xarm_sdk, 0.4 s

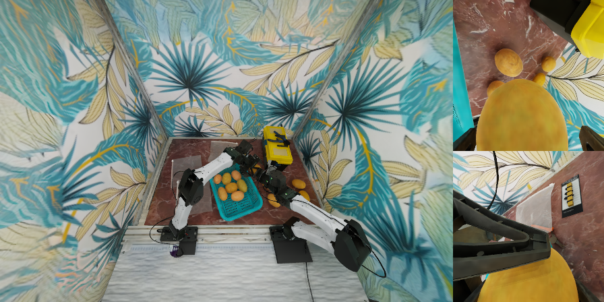R 307 -134 195, 83 42 -37, 4 -70 -72, 71. L 310 -136 202, -2 -72 -70, 47 -62 63, 92. Camera -107 58 905, 62 -2 -78, -1 -100 2
right.set_servo_cartesian([306.7, -133.8, 194.7, -117.3, -36.3, -46.0])
right.set_gripper_position(645)
left.set_servo_cartesian([310.3, -135.7, 201.8, 137.9, 20.2, 19.6])
left.set_gripper_position(842)

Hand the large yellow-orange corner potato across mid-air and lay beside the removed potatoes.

right.set_servo_cartesian([307.6, -132.9, 199.6, -115.6, -36.5, -47.0])
right.set_gripper_position(271)
left.set_servo_cartesian([312.4, -90.6, 236.2, 138.6, 20.7, 19.9])
left.set_gripper_position(850)
